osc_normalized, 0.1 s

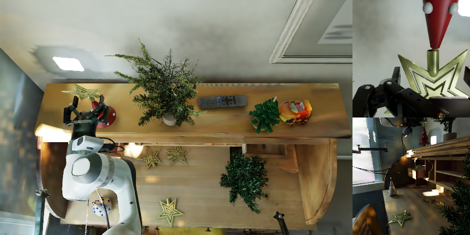R 674 473 621, 98 20 3, -20 98 -3, 83. Camera 295 53 1413, 40 12 -91, 20 -98 -4

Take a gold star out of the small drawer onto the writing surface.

[0.000, 0.001, 0.003, 0.000, 0.000, 0.000, -1.00]
